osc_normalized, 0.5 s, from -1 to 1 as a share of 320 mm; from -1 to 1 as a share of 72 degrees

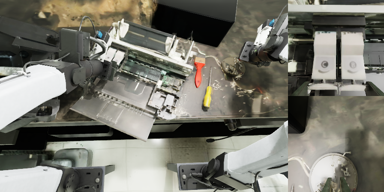R 434 -441 90, 57 -23 -79, -35 -94 2, 13. L 395 118 95, 62 -29 -73, -41 -91 1, 72. Camera 59 0 553, 40 -3 -92, -3 -100 2

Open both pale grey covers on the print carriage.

[0.000, 0.000, 0.000, 0.000, 0.000, 0.000, 0.75, 0.083, -0.031, 0.133, 0.079, 0.171, 0.004, -0.51]
